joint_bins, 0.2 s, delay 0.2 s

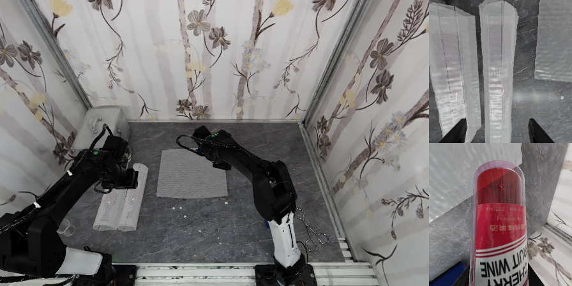R joints 35 118 102 -64 37 -37, 408 -131 134, 45 -41 -80, 80 -22 56, 49. L joints -8 81 66 -62 -1 -10, 284 268 134, 21 0 -98, 1 -100 0, 68. Camera -125 -56 883, 63 -1 -77, 0 -100 1

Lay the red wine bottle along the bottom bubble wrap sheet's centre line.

130 130 129 135 118 152 96 128 128 128 128 128 128 180
